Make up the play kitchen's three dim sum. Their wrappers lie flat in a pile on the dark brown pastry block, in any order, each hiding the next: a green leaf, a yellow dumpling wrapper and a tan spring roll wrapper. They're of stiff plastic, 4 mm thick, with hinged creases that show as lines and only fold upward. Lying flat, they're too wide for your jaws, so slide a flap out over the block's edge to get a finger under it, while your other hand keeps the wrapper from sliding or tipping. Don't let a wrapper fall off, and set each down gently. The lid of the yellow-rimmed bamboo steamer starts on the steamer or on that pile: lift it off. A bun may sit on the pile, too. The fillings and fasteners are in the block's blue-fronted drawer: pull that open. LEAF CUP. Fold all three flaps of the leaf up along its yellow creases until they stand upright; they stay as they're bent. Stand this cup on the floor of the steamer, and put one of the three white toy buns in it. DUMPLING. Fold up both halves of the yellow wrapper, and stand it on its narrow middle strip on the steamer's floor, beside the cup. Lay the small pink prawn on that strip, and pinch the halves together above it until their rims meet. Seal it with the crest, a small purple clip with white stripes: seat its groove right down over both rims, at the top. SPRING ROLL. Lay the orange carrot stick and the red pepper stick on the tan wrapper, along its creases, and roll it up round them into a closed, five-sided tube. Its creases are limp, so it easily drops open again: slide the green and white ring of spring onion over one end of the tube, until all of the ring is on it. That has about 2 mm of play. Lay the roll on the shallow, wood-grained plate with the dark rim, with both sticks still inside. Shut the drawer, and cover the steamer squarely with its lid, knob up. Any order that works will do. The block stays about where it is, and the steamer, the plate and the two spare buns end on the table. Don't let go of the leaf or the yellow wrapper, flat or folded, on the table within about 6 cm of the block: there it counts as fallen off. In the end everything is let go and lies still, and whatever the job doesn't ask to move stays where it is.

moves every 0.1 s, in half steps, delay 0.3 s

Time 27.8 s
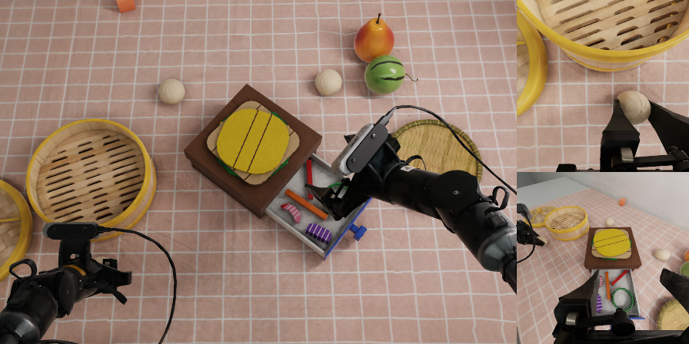C569 R523698329439563549563501578099 L427735297501594534600499498041

L498506496
L498506496
L498506496
L499504498
hold
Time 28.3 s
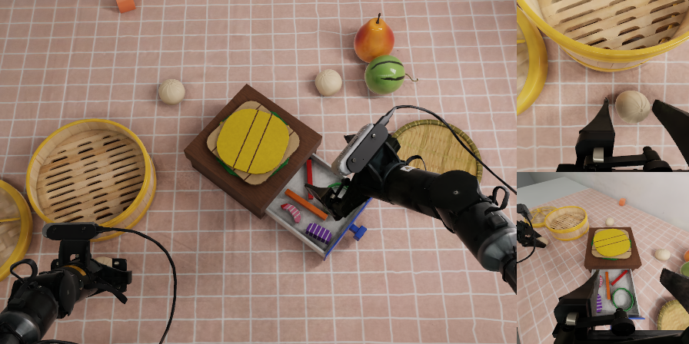C569 R523698329439563549563501578099 L427736297501594534600499499072

hold
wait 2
R485506515491494500500 L500470500
R471512528481488497500 L501442502501502502500
R459522545469484494495 L509426509511512506500
R453534552463482490495 L514424518520522511500
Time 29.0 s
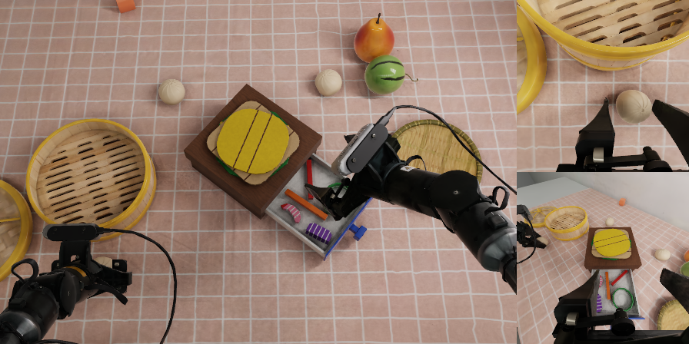C569 R522698330439562548562501578099 L427736296501594534600499499072

R454536555462484484490 L524440524527528512500
R456534554463486481490 L529454526532530512500
R461534555468492477490 L541464532534532507500
R465534555472496475490 L550468535537532503500
R467534554477504473490 L565476537536532497500
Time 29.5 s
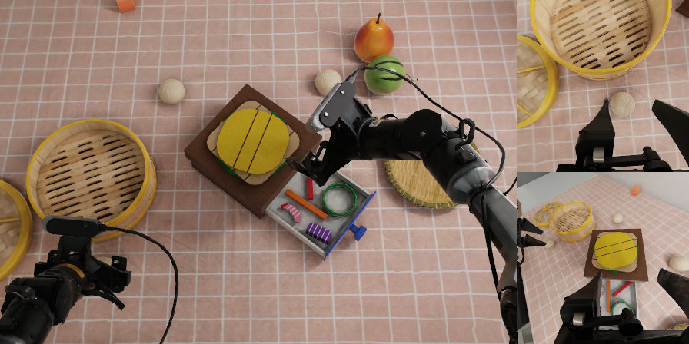C569 R513699341437572529553513583089 L429725298501590543599505487072

R470534555481508471490 L577480540535530491500
R483528536487508480490 L555486530525520491500
R488528532491510480490 L558494531521516488500
R487530534494510481490 L566500534521516484500
R489528534495512483490 L562500532520514485500
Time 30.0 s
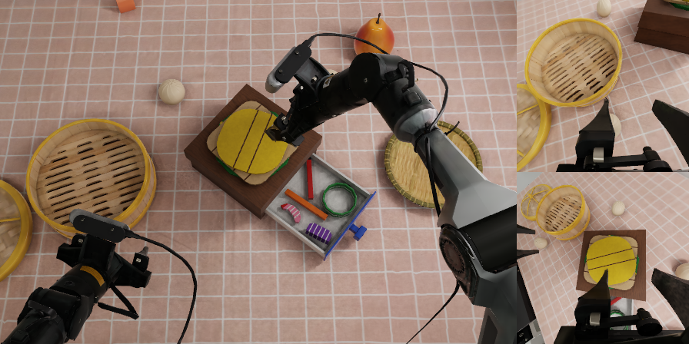C569 R504703353449584515554518582069 L440721305512579561594510468072

R495536522496508486490 L567498538521514482500
R499544513496506491490 L573498542523518483500
R502540510499504494490 L561498534520516485500
R501530508500504496490 L564492535521518484500
R501520508501504497490 L570490539523520483500
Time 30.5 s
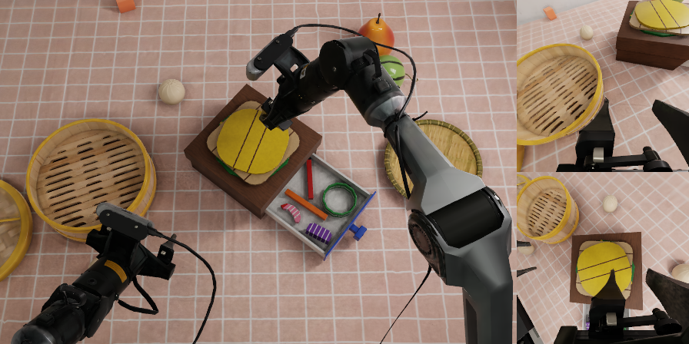C569 R501707358458590515560515578050 L452723311525569568591507459072

R502518505499502498490 L566490536522520486500
R504518505499502498490 L563484538523516483500
R504518505499502498491 L556484538522514481500
R502518505499502498495 L553484536521512482500
R502514504 L546484530517510484500
